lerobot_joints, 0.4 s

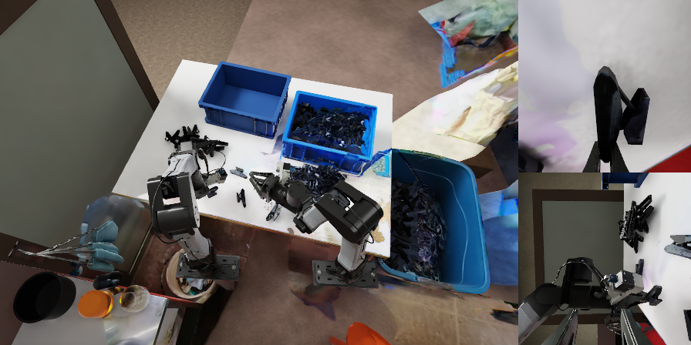R joints 43 106 25 80 -14 90, 281 93 129, 54 84 -2, -3 -1 -100, 39. L joints 13 97 54 -50 -1 73, 257 293 13, -3 0 -100, -86 -50 3, 10. Camera -133 43 959, 46 3 -89, 5 -100 -1
{"right_j1.pos": 43.4, "right_j2.pos": 105.8, "right_j3.pos": 24.6, "right_j4.pos": 79.8, "right_j5.pos": -13.6, "right_j6.pos": 90.4, "right_grip.pos": 42, "left_j1.pos": 13.4, "left_j2.pos": 96.8, "left_j3.pos": 54.4, "left_j4.pos": -49.5, "left_j5.pos": -0.5, "left_j6.pos": 73.1, "left_grip.pos": 11}

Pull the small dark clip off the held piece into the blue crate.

{"right_j1.pos": 43.4, "right_j2.pos": 105.8, "right_j3.pos": 24.6, "right_j4.pos": 79.8, "right_j5.pos": -13.6, "right_j6.pos": 90.4, "right_grip.pos": 41, "left_j1.pos": 8.6, "left_j2.pos": 92.5, "left_j3.pos": 64.7, "left_j4.pos": -63.3, "left_j5.pos": -0.2, "left_j6.pos": 69.1, "left_grip.pos": 6}
